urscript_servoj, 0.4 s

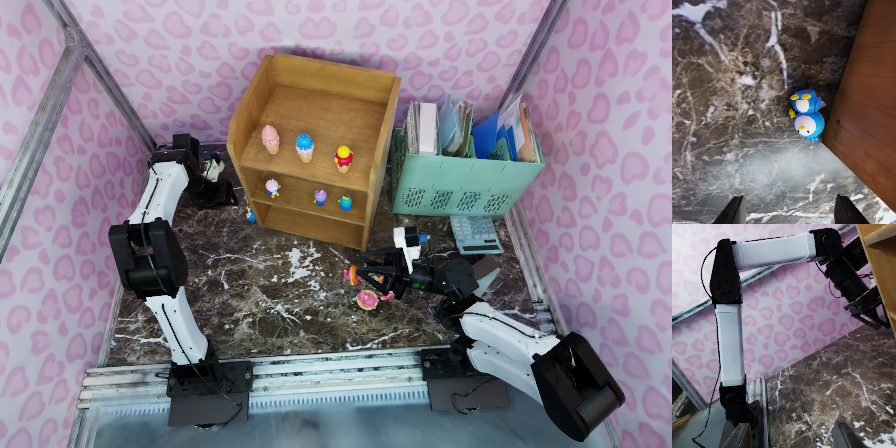R joints 29 57 9 59 -46 34, 178 -67 248, 24 96 14, 88 -16 -44, 43. L joints 2 117 100 -63 16 2, 433 277 113, 16 -27 -95, -3 -96 27, 47. Camera -110 2 972, 47 -2 -88, -6 -100 -1
servoj([0.5135, 0.9924, 0.1599, 1.0321, -0.8092, 0.6020]) # right
rq_move(135) # right
servoj([0.0394, 2.0500, 1.7496, -1.1060, 0.2817, 0.0353]) # left
rq_move(123) # left

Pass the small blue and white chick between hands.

rq_move(134) # right
servoj([-0.0619, 2.4996, 2.3669, -1.4925, 0.1873, 0.0909]) # left
rq_move(122) # left
